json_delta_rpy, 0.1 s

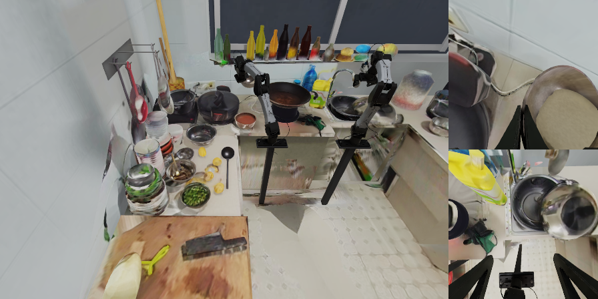R 268 -328 310, 45 -1 -89, -2 -100 0, 92. L 533 480 208, 60 0 -80, 34 -91 25, 7. Camera -1185 580 1019, 74 2 -67, 2 -100 -1

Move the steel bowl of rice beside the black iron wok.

{"left": {"position": {"x": 4.2, "y": -7.5, "z": -26.4}, "rotation": {"roll": -0.1, "pitch": 0.1, "yaw": -0.4}, "grip": 0.00}}
